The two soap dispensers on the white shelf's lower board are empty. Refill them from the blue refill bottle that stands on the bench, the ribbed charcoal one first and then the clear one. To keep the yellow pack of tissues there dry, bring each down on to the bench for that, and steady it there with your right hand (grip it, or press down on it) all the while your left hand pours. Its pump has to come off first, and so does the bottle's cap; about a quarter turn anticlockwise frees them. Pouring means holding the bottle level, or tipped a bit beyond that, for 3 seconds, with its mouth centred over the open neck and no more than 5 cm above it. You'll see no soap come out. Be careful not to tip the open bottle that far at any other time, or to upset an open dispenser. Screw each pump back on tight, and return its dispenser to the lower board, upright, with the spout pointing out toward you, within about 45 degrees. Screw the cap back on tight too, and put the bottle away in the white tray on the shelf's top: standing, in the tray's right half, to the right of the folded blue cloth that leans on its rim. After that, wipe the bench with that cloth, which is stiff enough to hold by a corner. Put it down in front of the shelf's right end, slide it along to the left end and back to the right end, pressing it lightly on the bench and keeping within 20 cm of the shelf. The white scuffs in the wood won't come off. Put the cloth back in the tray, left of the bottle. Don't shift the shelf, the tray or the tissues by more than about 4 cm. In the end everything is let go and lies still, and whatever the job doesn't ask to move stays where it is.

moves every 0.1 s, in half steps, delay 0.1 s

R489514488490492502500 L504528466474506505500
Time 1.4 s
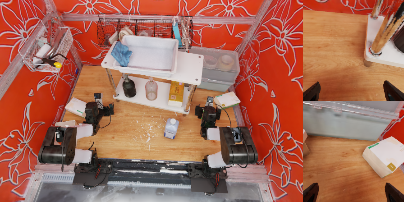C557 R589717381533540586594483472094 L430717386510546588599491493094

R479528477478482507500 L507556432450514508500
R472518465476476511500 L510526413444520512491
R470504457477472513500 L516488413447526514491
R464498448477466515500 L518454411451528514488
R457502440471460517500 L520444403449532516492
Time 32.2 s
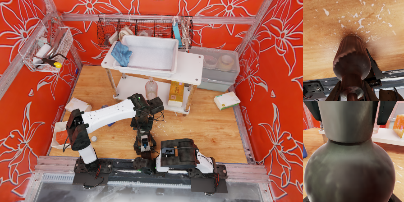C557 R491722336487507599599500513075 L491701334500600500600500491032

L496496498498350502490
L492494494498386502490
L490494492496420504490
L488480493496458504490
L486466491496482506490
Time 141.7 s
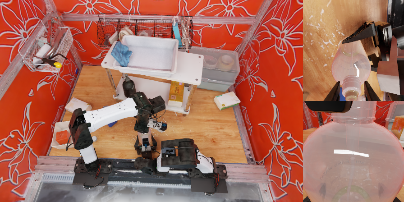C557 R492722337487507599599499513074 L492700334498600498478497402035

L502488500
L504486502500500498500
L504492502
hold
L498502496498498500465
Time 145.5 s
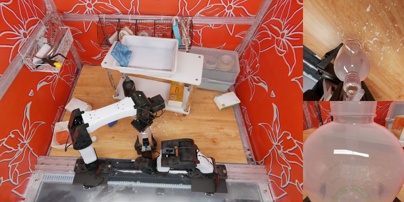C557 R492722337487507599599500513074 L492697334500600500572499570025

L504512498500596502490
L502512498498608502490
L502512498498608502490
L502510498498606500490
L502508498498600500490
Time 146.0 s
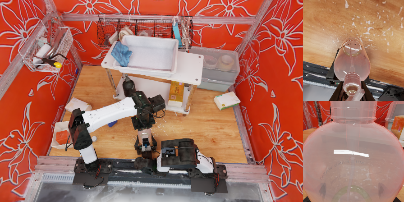C557 R492722337488507599599500512074 L493698334500600500598500519025

L502508498498594500490
L502508498498586500490
L502508498498578500490
L500508498500574500490
L500508498500572500490
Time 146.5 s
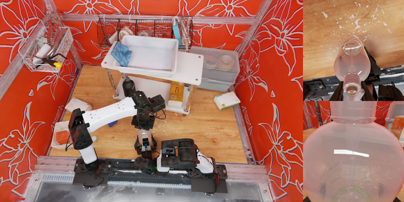C557 R492722337488507599599499512074 L493698334500600499596500474025

L500508498500570500490
L500508498498570500490
L500508498498572500490
L500506498498572500490
L500500500500500500490
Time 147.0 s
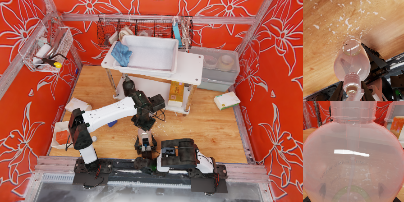C557 R492722337489506599599498511074 L493698334501600498581498442025

L500500500500500500490
R496500498
R496500498
R496500498
R496500498498498502522
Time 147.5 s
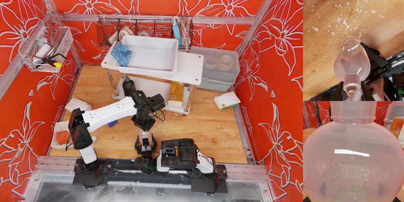C557 R492722337489506599599498511074 L493698334501600498581498441025

R496500498498498502522
R496500498498498502519
R504490502500504510500
R506484502503506514500
R506482502503508512500
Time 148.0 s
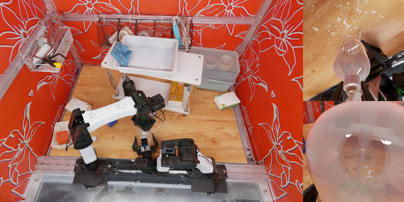C557 R491724336484509598599494516094 L493698334501600498581498441025

R504480502505508512500 L498496500
R504476502504506510500 L498494498
R502478502502504508500 L498492498500524500490
R500482502502504506500 L500490500500550500490
R502484502 L502492500502586500490
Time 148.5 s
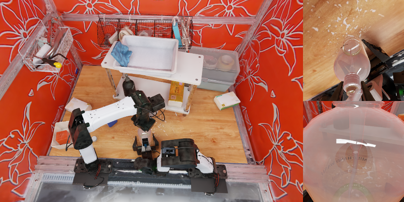C557 R491723336486508599599498515094 L493697334501600498578498438025

R502484502 L500494500502614500490
R502484502 L498496500502634500490
R500484500 L498498500502644500490
R500486500 L500498502502648500490
R500490500 L500498502502650500490
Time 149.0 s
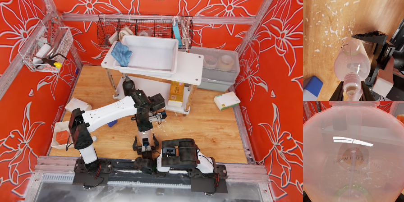C557 R492722337487508599599499514094 L493697334500600498522498403025

R498496500 L502496502502652500490
L500496502502652500490
L502496502502654500490
L500496502502654500490
L504496502502636500490
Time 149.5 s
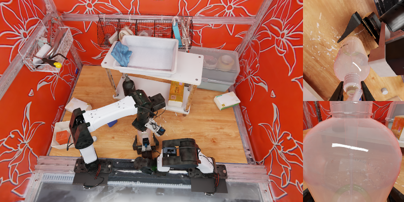C557 R492721337487507599599500513094 L493697335498600499439498421025

L506498502502620498490
L504502500500582498490
L500508498500550500490
L500508496500526500490
L500508496500514500490
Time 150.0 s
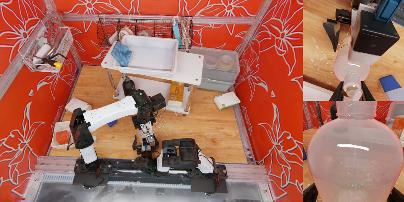C557 R492721337487507599599500513094 L493697335498600500406498466025

L498506496498508500490
L498506496498506500490
L498506496
L498504496
hold
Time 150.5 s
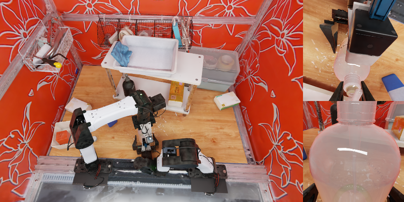C557 R492721337487507599599500513094 L493698335498600500405498470025

hold
hold
hold
hold
hold
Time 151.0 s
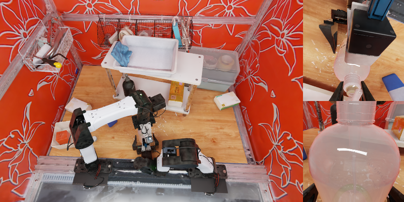C557 R492721337487507599599500513094 L493698335498600500404498471025

hold
hold
R500500500500500498460 L500500498500500500520
R500500500500500498460 L500502498500500500520
R500500500500500498460 L502500498500500500517
R500500500500500500460 L504496500
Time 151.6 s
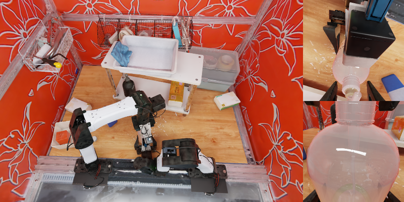C557 R492721337487507599599499513073 L492699335497600499404497471043

R500500500500500500460 L506494502
R502500500500500500460 L506494502
L496478498500500500500
L488462493
L488438495502486494500
